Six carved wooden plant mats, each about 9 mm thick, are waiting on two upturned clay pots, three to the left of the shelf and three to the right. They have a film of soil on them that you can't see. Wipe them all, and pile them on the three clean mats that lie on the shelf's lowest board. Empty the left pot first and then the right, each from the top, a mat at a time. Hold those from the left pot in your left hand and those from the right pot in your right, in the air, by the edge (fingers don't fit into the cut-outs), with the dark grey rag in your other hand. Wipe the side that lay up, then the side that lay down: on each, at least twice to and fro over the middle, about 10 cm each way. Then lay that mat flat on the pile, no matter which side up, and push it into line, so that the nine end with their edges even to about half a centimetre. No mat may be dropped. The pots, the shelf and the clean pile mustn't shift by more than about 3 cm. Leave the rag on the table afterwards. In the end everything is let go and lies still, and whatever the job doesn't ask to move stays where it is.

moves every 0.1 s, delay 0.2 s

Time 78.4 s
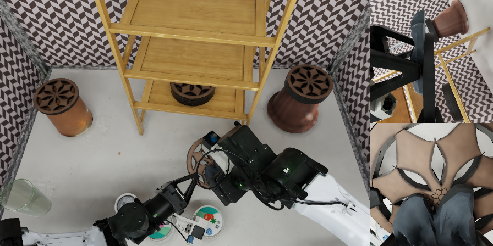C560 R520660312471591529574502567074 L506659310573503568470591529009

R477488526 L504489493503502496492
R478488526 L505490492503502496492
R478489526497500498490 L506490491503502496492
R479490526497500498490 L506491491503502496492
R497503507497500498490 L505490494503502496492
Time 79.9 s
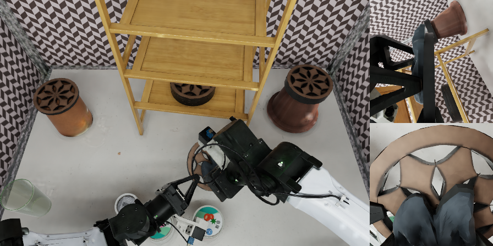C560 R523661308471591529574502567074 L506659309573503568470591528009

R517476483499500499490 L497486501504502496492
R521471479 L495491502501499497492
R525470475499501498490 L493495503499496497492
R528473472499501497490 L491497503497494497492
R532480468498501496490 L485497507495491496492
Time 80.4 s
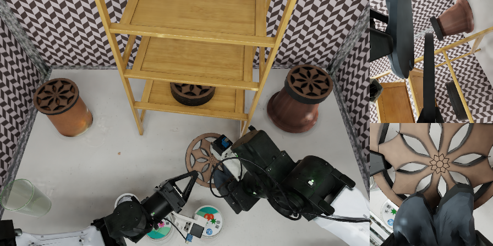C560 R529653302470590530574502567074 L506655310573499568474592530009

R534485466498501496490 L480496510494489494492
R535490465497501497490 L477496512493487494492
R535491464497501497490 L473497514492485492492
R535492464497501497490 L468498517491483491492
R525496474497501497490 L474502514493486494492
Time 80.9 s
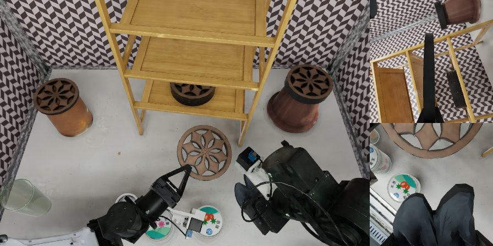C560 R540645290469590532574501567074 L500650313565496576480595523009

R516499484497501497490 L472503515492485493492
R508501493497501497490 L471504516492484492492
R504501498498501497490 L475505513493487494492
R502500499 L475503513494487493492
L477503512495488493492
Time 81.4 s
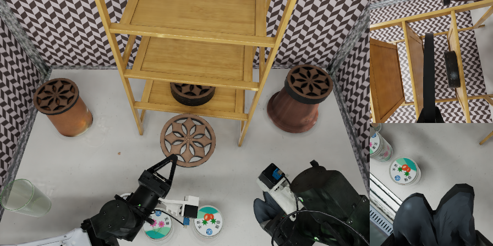C560 R546644284470590532574501567074 L491647319549494587490599512009

L477502512495488493492
L481503510496490495492
L487501510497491496492
L492501510497493497492
L496500511497493497492
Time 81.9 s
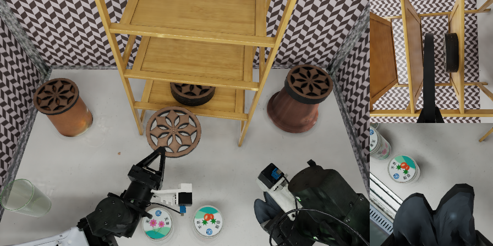C560 R546644284471591531575501567074 L486646322539494592497600508009

L498499512497494497492
L499501512498494498492
L500503511498496500492
L502503509498497501492
L501501506
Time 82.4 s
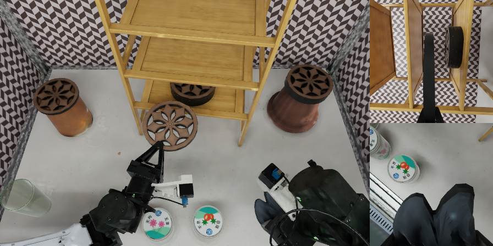C560 R546644283472591531575501567074 L485645325534495594501600505009

L501501504
L500504503
L499505503
L500505503
L500505503
L500504503
L499502502
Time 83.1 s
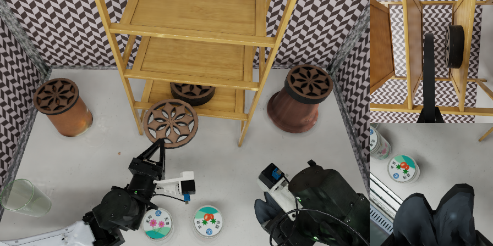C560 R546644283472591531575501567074 L486645326533495594501600505009

hold
hold
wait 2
L503500510
L507501519
L512502530
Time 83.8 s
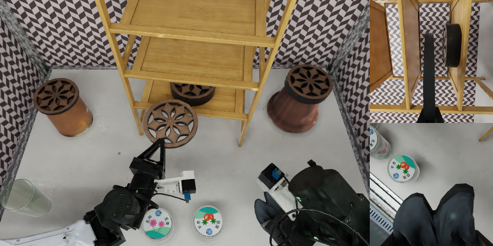C560 R546644283472591531575501567074 L485646328531497595500600504009

L517500533
L519497535501503498492
L520494536502504497492
L520495536502505496492
L520497536501505497492
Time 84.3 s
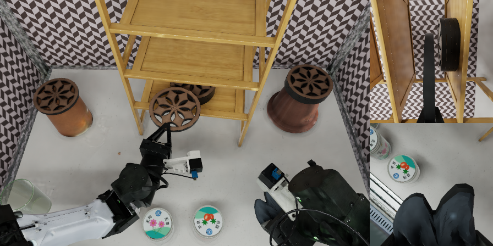C560 R546644283472591531575501567074 L490648344528499596498600502009

L519499533501505497492
L518499528501505498492
L515502522501504499492
L511503512500504499492
L509504510500504499492
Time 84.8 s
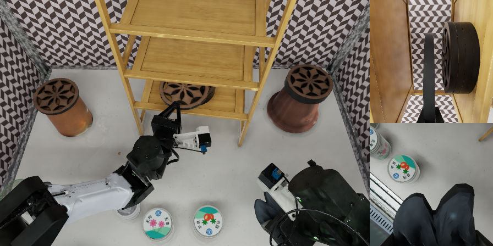C560 R546644283472591531575501567074 L495648357529498596500600503009

L508503509500503499492
L508503511
L508503508
L507505504500503500492
L507507502499503501492
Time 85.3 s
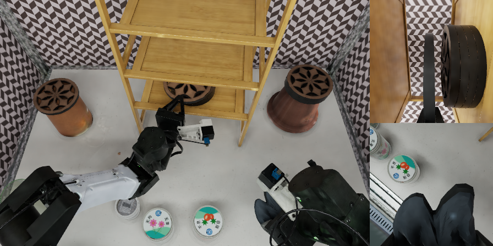C560 R546644283472591531575501567074 L497649362529498596501600502009

L506509502499503501492
L506510502499503501492
L506510501
L505507500
L505502499
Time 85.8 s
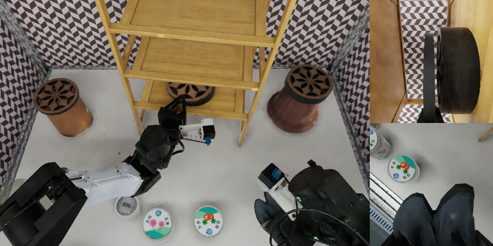C560 R546644283472591531575501567074 L498653363530500595499600500009

L504499499
L504499499
L504499499
L504499499
L503499499
L502499499
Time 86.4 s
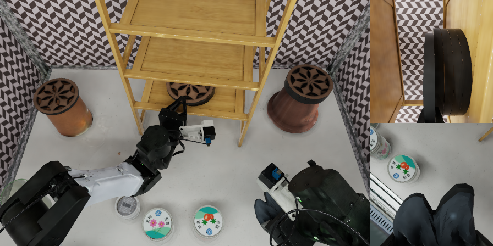C560 R546644283472591531575501567074 L498653363531500595499600500009

hold
hold
hold
hold
hold
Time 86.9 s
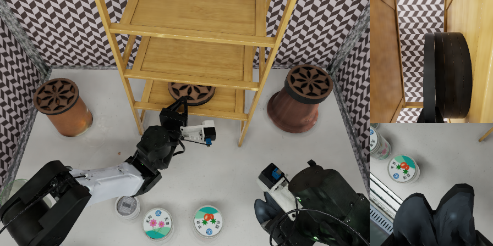C560 R546644284471591531575501567074 L499653363532499595500600501009

L500501500499499501540
L500501500499499501540
L500502500499499501534
L499502500499499501508
L500502500
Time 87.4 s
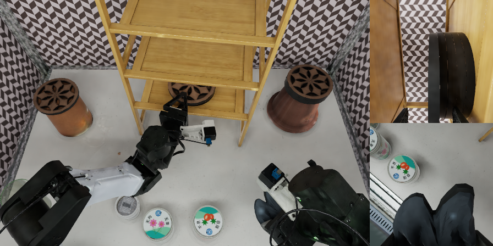C560 R546644284471591531575501567074 L499652363532498595500600502051

L500502500
L500502499
L500503500
L498500494
L496498488
L492497478
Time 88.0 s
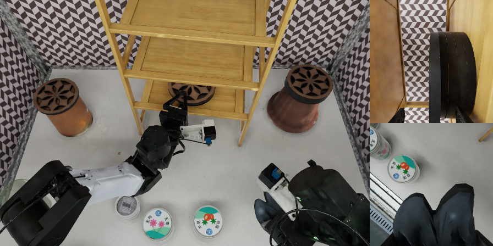C560 R546644284471591531575501567074 L499652363531498595500600502054

L489496468
L489491466
L489485469501500500500
L489479483503500499500
L488477495505500499500
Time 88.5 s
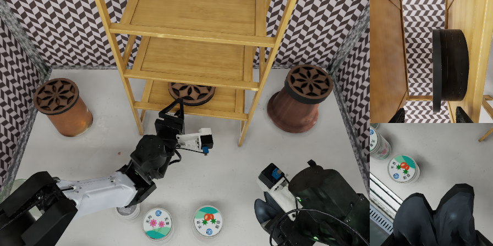C560 R546644284471591531575501567074 L496649354531498595500600502054

L493489502
L499498504
L502500505
L506501506501501501500
L505501505
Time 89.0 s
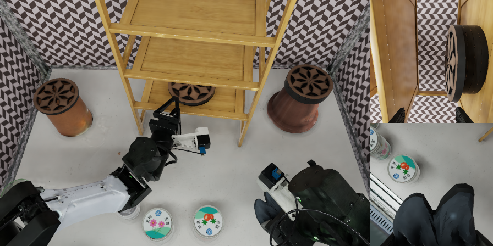C560 R546644284471591531575501567074 L494644353531495595502600505054

L505502505
L505503506
L504503505
L503502503
hold
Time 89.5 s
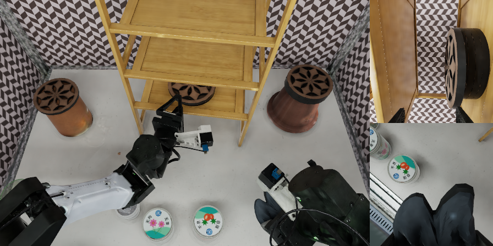C560 R546644284471591531575501567074 L496646355531496595501600504054

hold
hold
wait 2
L503506502499501501460
L506513502497501501460
L508519502496500502472
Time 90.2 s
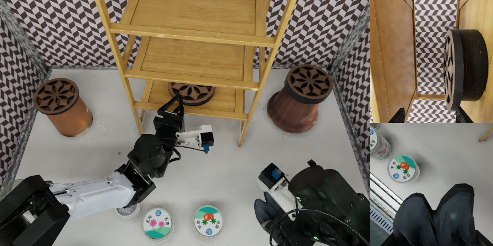C560 R546644284471591531575501567074 L496646356531495595501600505036

L509523502495500502493
L507519503496500501500
L504513505497500500500
L503506507
L504502508
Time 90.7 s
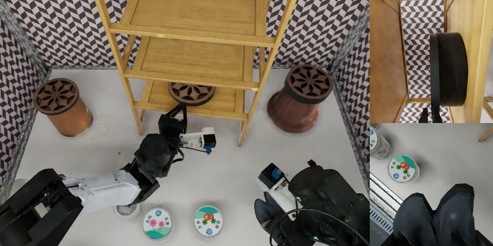C560 R546644284471591531575501567074 L499653358531500595497600501007

L503502509
L502504510
L501505507
L502505506
L502506506
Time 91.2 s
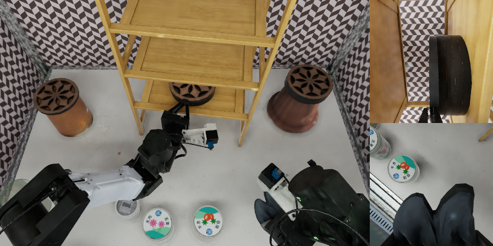C560 R546644284471591531575501567074 L500652361531498595498600502007

L502507506
L501508506498500499500
L501508505
L501507503
L500504502
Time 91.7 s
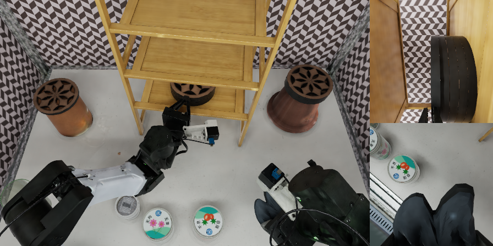C560 R546644284471591531575501567074 L501653364531499595498600502007

L500502501
L500502501
L500503500
L500503500
L500503500
L500503500
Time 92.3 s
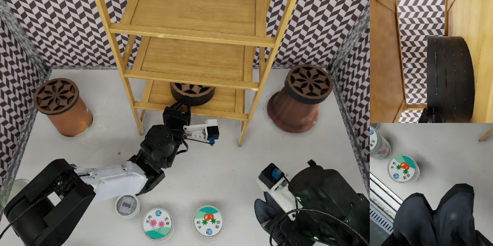C560 R546644284471591531575501567074 L501653364532498595499600502007

L500503500
L500503500
L500503500
L500502500
hold
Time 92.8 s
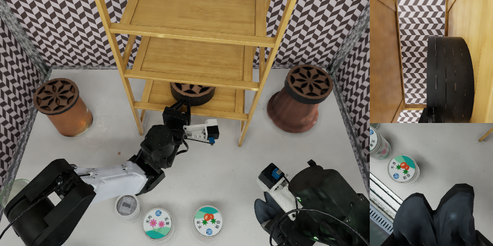C560 R546644284471591531575501567074 L501653364532499595500600501007

hold
hold
hold
hold
L496499489499500498540
L492498478498500495540
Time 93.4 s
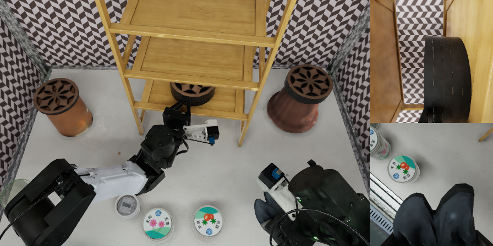C560 R546644284471591531575501567074 L501654364532500595500600501007

L488497464497500491540
L484492456497500488540
L486492457497499488540
L485496458496499488521
L483492458497498486506
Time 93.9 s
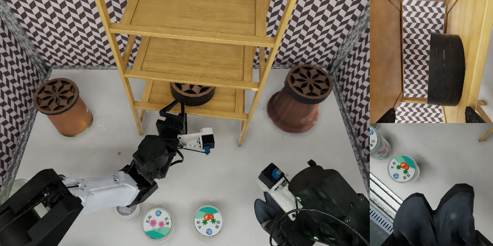C560 R546644284471591531575501567074 L497654353533501594507600497089

L484489464498498487500
L489488477492498468500
L492490490485497449500
L494495495479498434500
L495496495476499426500
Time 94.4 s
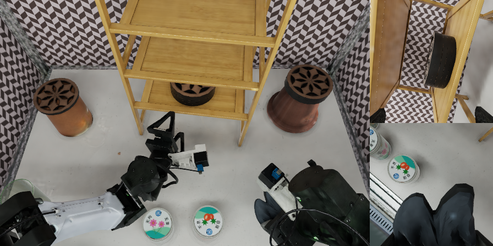C560 R546644284471591531575501567074 L494652343533501594532594488094

L496496494475499422500
L496496494475500419500
L496496494474500418500
L497496494474500418500
L497496494474500418500
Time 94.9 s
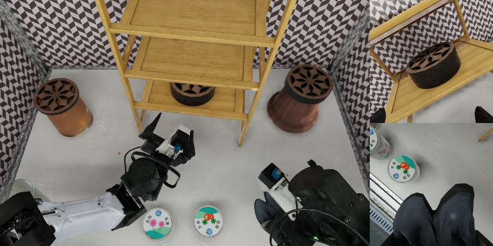C560 R546644284471591531575501567074 L493652343532501595591527468094

L497496494474500418500
L482500495478495437500
L467504495480491457500
L467505495486492476500
L460509497486490485500
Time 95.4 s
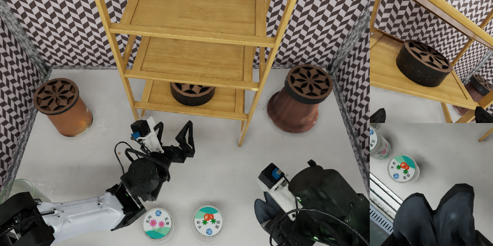C560 R546644284471591531575501567074 L491652342532503595577440476094

L457517498485489490500
L461520497485490494500
L458520497485489493500
L457523497484488493500
L461522496486489495500
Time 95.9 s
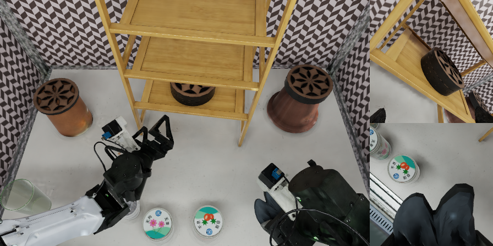C560 R546644284471591531575501567074 L476653344520513597565424497094

L460522495485489494500
L458523494485489493500
L462521494487490494500
L462521493487490493500
L461523492486490493500
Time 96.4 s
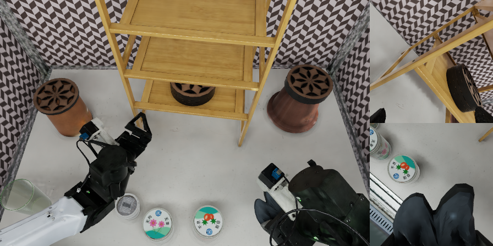C560 R546644284471591531575501567074 L460656345507526596554418518094

L463521493487491493500
L461519493488491492500
L462518493489491491500
L463516493490491491500
L463515493491491490500
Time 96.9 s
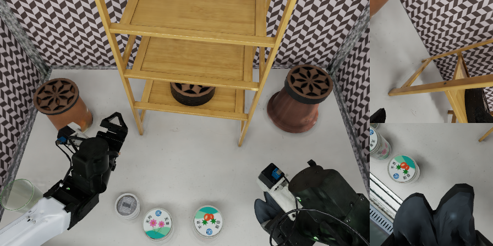C560 R546644284471591531575501567074 L446661345498537593542416534094

L462514494492491490500
L461512495493491489500
L461511495494492489500
L462509495496493489500
L462506496497493488500
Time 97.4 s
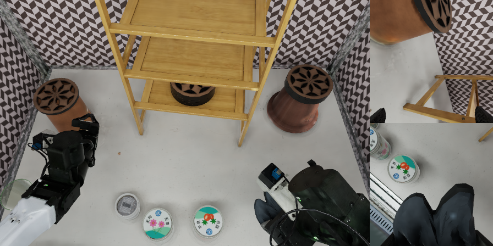C560 R546644284471591531575501567074 L426666345488547587521415549094

L463505499498493488500
L468504501498494488500
L474503503498495490500
L480501504499497491500
L489500503499499494500
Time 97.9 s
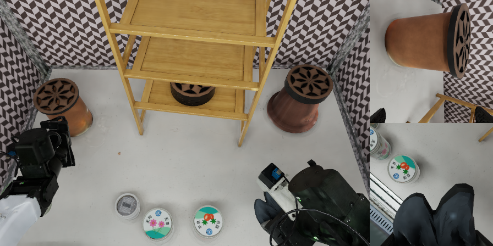C560 R546644284471591531575501567074 L411668345484552584502415553094

L493500506499499495500
L497499509499499496500
L496499510498499497500
L495499509498498497500
L495499507499498498500
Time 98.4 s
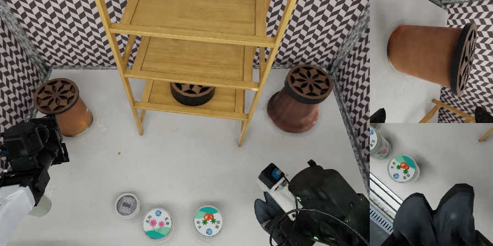C560 R546644284471591531575501567074 L407669349486555582493416555094

L495500506499498498500
L496500503
L497498504
L498497505499500500500
L498498505
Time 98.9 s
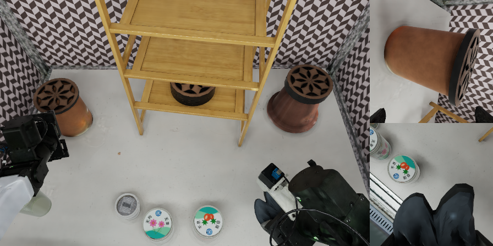C560 R546644284471591531575501567074 L405670351486556581489417555094

L499498502
hold
hold
L499499499
L499498499
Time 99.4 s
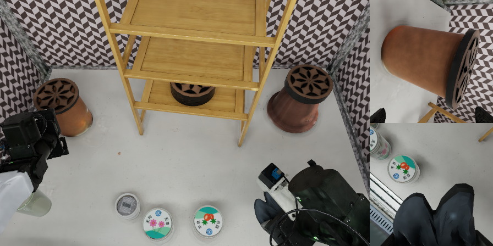C560 R546644284471591531575501567074 L405670353486557581489418556094

L499498499
L499498499
L499497500
L499497500
L500497500
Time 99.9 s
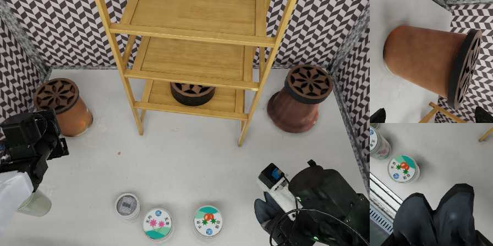C560 R546644284471591531575501567074 L405670352486558580489418557094

L500497500
L500497500
L498500510500500501500
L496503519499500500500
L494508528497500500500
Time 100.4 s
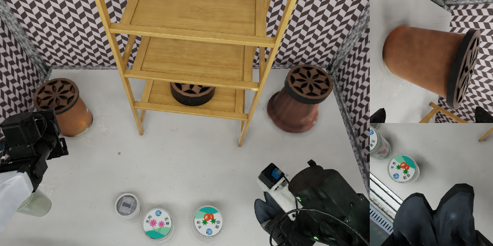C560 R546644284471591531575501567074 L405669353486557581490418556094

L494514530496500499500
L494514527496499499500
L495513524496499499500
L496514516496499499500
L498518509496499499500
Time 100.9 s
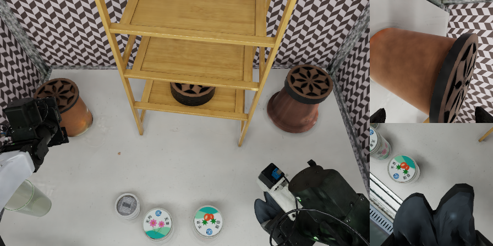C560 R546644284471591531575501567074 L403670364486559579490419558094

L499522502495499499500
L500524500494499499500
L500525497494499499500
L501527494493499499500
L502529488493499499500
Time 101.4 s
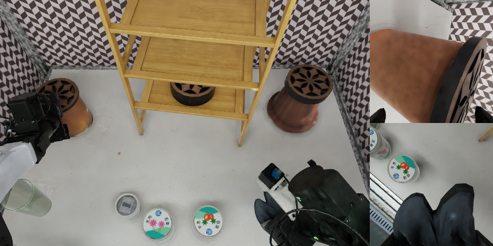C560 R546644284471591531575501567074 L402674366487562577489421561094

L503532483492499498500
L504532476492499498500
L505529471492499498500
L506529466491499498500
L507529464490499498500
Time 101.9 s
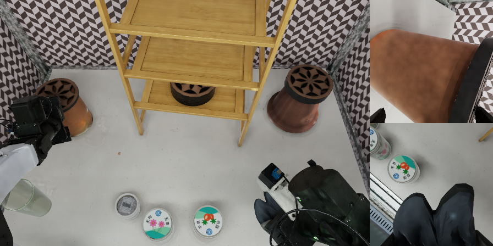C560 R546644284471591531575501567074 L403676364487561578489421560095

L506528469490499498500
L504528474490499498500
L503528479490499498500
L503528481490499498500
L503515482494499499500
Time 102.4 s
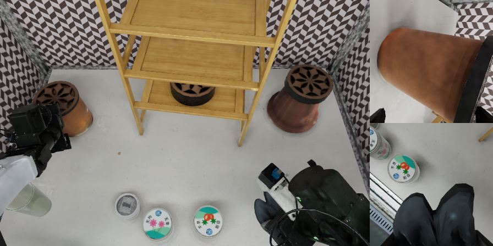C560 R546644284471591531575501567074 L404676359487561578489421560095

L503501483497499500500
L502482488505499501500
L500464497513499503500
L499459500521499504500
L499461501525499505500
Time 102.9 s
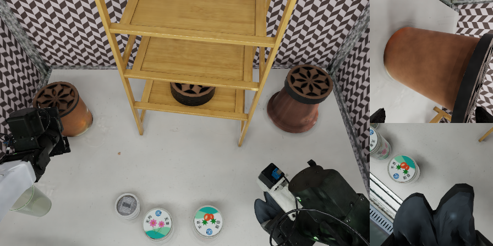C560 R546644284471591531575501567074 L404670356486557581490418556095

L499466502528499505500
L499464504530499506500
L498461508534499507500
L497457510536499507500
L497465513535500507500
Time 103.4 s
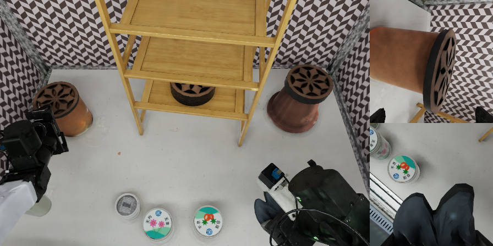C560 R546644284471591531575501567074 L405664354484536592494407536095

L497476514533500507500
L497485511525500505500
L498485507520500504500
L499479504516500503500
L499484503513500502500
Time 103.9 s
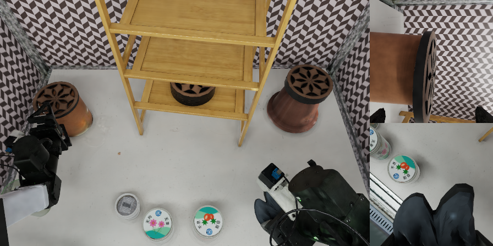C560 R546644284471591531575501567074 L404664359483510598498401510095

L500493502508500502500
L500501501505500501500
L500502501504500501500
L500502500504500501500
L500500500504500501500
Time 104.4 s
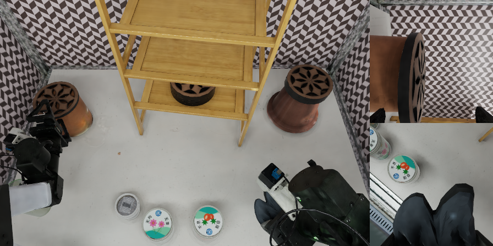C560 R546644284471591531575501567074 L403663360482505598499400505095

L500498499504500501500
L500497498504500501500
L500497498503500501500
L500498498
hold
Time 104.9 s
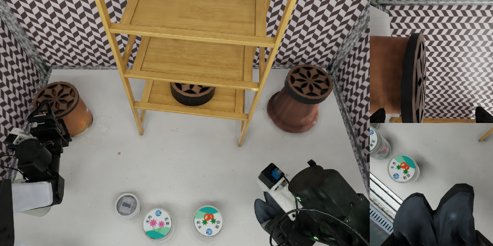C560 R546644284471591531575501567074 L403663360482503598500400503095

hold
hold
hold
hold
hold
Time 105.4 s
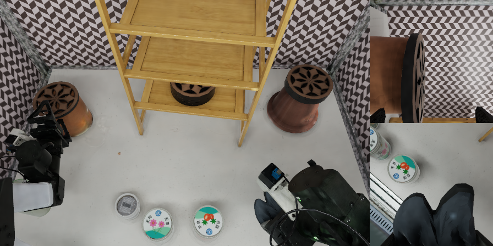C560 R546644284471591531575501567074 L403663360482501598500400502095

hold
hold
hold
L500504500500500499460
L500506500500500499460
L500508500500500499460
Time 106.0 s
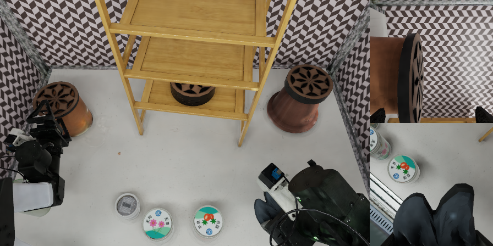C560 R546644284471591531575501567074 L403663360482501598500400501077

L500507500500500500460
L500505501501500500460
L500504501502500500473
L500501501502500500490
L500500500501500500492
